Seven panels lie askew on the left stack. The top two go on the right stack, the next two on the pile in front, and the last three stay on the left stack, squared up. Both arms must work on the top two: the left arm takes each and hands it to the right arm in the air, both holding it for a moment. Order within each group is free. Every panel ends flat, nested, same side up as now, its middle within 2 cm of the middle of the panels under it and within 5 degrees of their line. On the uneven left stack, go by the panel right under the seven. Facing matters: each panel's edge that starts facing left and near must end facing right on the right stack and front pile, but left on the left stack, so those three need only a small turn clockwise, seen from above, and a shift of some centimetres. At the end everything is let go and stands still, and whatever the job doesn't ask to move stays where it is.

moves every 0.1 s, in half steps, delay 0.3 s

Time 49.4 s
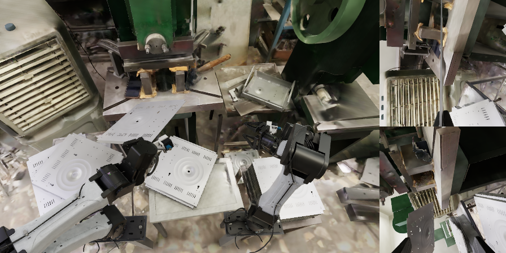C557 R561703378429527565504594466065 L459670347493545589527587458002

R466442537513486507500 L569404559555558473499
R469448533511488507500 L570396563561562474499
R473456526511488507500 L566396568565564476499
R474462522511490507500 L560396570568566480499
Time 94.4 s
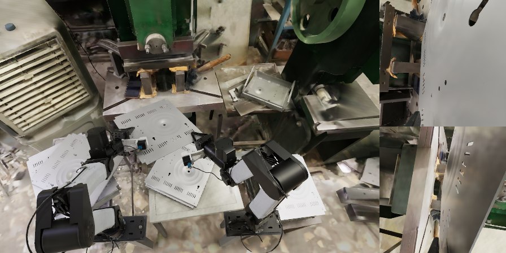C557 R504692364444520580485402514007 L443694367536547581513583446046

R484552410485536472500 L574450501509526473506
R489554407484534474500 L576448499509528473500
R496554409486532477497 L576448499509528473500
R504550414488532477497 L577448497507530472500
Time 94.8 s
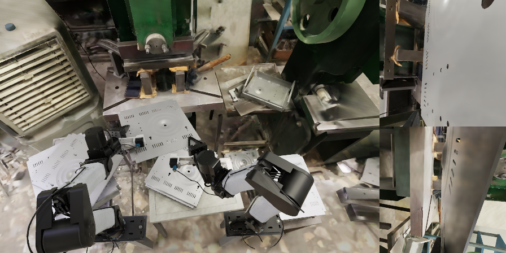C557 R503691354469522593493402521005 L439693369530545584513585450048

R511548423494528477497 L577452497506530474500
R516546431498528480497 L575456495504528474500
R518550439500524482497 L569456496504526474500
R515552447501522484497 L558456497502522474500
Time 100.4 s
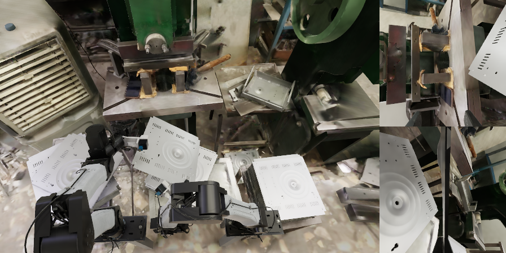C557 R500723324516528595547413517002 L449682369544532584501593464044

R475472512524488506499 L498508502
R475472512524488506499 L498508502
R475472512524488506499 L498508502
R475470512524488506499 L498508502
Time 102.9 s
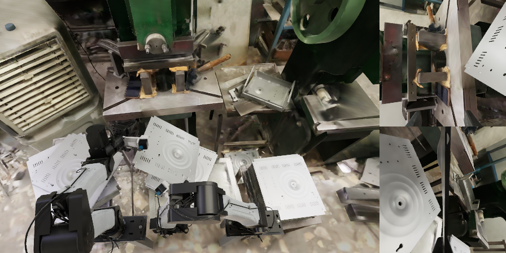C557 R499724324517528594550415517002 L448684369543534583502592461044

R495488506506496497499
R496488504508496497499
R496486504508494497499
R496486504508494497499
R497486506508496497499
R497486506508496497499
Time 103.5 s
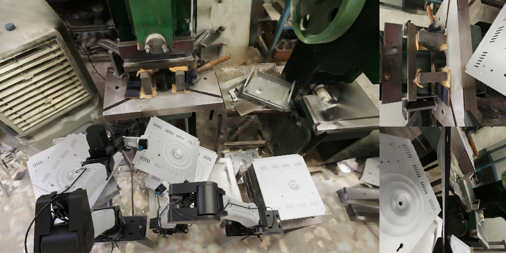C557 R499724324517528594550415517002 L448684369543534583502592461044

R497486506508496497499
R496486504508494497499
R496486504508494497499
R495486506506494499499
R495486506506496497499
R495486506506494497499
R496486504508494499499
R496486504508494499499
R496486504508496499499
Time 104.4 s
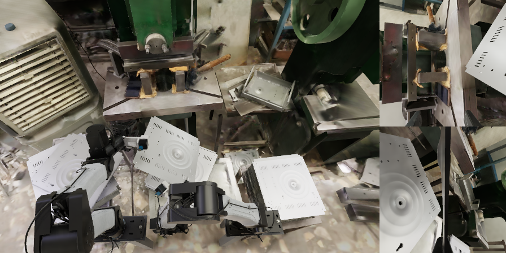C557 R500724324517528594549415517002 L448684369543534583502592461044

R499486506505496494499
R505486507503496492499
R519486508498498482499
R531486511490502473499
R543486512483506464499
R549482513480508460499
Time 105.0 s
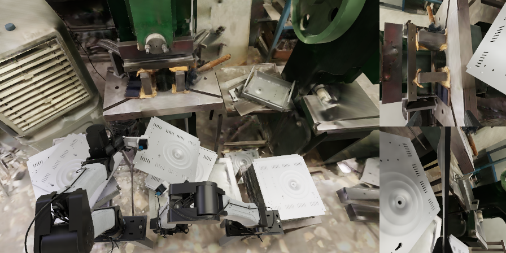C557 R500724324517528594547414517002 L448684369543534583502592461044

R539480508483504466499
R536482505485502468499
R530482505487502471499
R529482507488502473499
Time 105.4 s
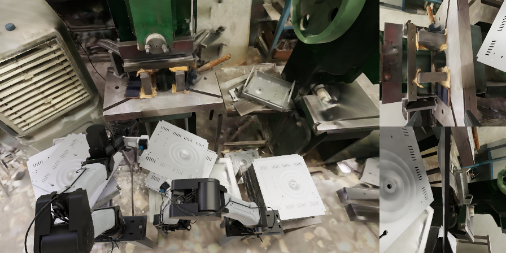C557 R507725325527533590533409524002 L448684369543534583502592461044

R526480506490502477499
R524480506490500479499
R522480504492500479499
R524480504492500479499
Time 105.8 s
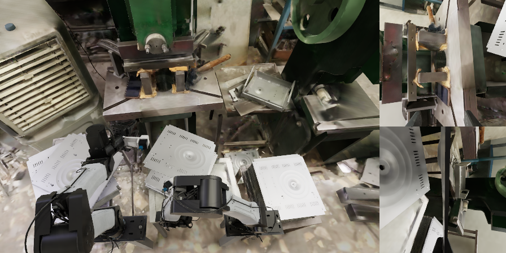C557 R511725326533535588523407529002 L448684369543534583502592461044

R520480504494500483499
R518480504493500485499
R516480505495500487499
R512480505497500490499
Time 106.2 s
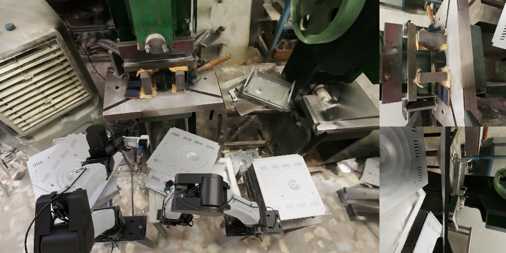C557 R513725326536536586517407532002 L448684369543534583502592461044

R510480505499498492499
R508480503499498492499
R508480503499498494499
R506480503501498494499
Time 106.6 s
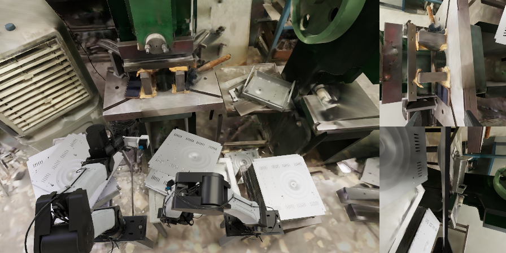C557 R515725326538537585514407534002 L448684369543534583502592461044

R506480503
R506480503
R506480503
R506482503
R504484502
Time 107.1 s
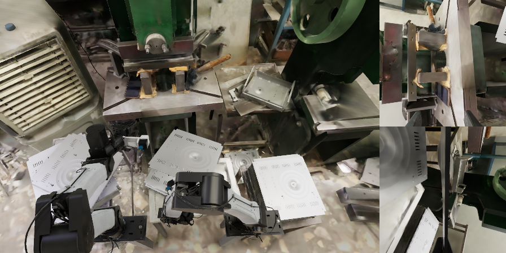C557 R515724326539537585513407535002 L448684369543534583502592461044

R504486504
R504486504
R504486502
R504486502
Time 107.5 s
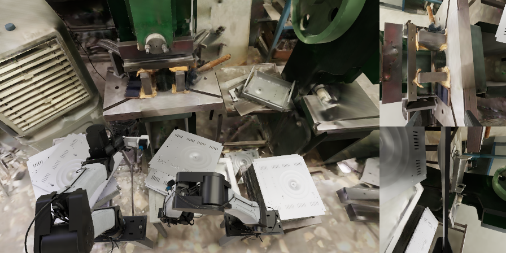C557 R515724326539537585512407535002 L448684369543534583502592461044

R502486504
R502486504
R502486504
R502486504
R502486504
R502488502
R502490502
R502494502 L500500500500500500514
R502496502
R500496502 L500500500500500500494
R500496502 L500500500500500500486
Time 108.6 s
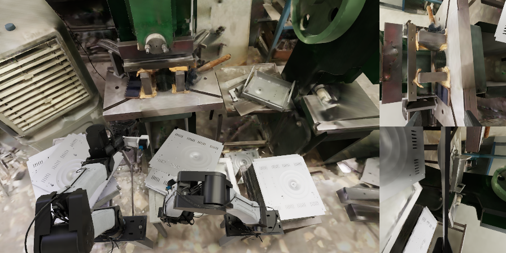C557 R516723326539537584512407535002 L448684369543534583502592461046

R498496502 L500500500500500500492
R498496502
R498496502
R494498499
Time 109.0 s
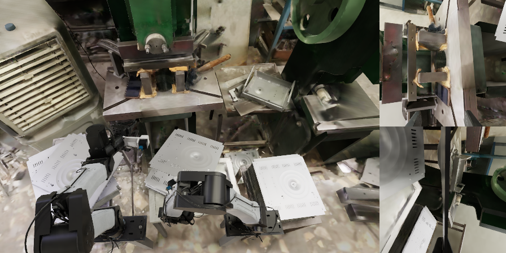C557 R516723326539537584511407535002 L448684369543534583502592461044

R490502497500500500499
R481510490498500502499
R471518483
R468528479496504504499
R472538473494504501499
R485544472494506499499
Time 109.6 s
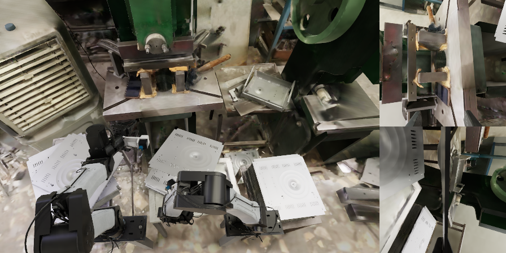C557 R514722326539537584512407535002 L448684369543534583502592461044

R494544473494506499499
R504542478494506497499
R510540481494506495499
R510546481490502497514
